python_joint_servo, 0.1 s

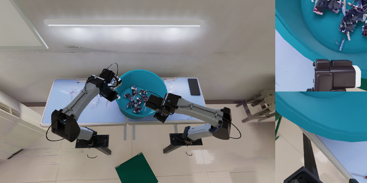R joints 65 77 70 -82 12 10, 123 -134 170, 20 -9 -98, 80 -57 21, 59. L joints -26 81 70 -68 8 11, 242 171 164, 13 -21 -97, -61 -79 9, 25. Camera -175 41 991, 49 -3 -87, -2 -100 2
right.servo_j([1.129, 1.341, 1.214, -1.440, 0.216, 0.173])
right.gripper.move(0.059)
left.servo_j([-0.446, 1.406, 1.227, -1.182, 0.134, 0.189])
left.gripper.move(0.025)

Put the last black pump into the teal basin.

right.servo_j([1.104, 1.267, 1.135, -1.345, 0.285, -0.116])
right.gripper.move(0.060)
left.servo_j([-0.581, 1.476, 1.288, -1.148, 0.113, 0.081])
left.gripper.move(0.000)
